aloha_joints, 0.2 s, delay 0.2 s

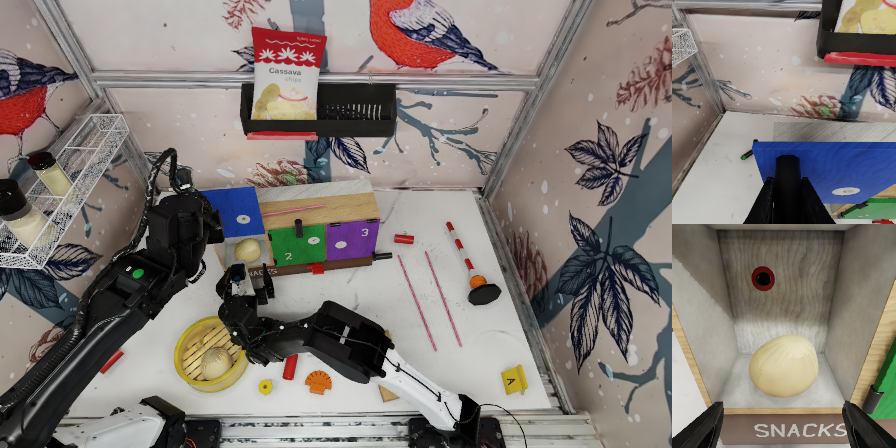R joints 67 146 93 46 60 5, 368 184 97, 99 12 -7, 12 -99 0, 84. L joints -26 65 68 -25 -31 -12, 358 227 354, 93 13 -34, 14 -99 -1, 17. Camera -116 -31 883, 63 -2 -77, -1 -100 2
[-0.451, 1.135, 1.179, -0.432, -0.535, -0.204, 0.19, 1.171, 2.545, 1.631, 0.810, 1.040, 0.091, 0.93]

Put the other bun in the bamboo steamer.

[-0.454, 1.134, 1.172, -0.427, -0.534, -0.211, 0.00, 1.105, 2.630, 1.772, 0.802, 0.961, 0.046, 0.93]
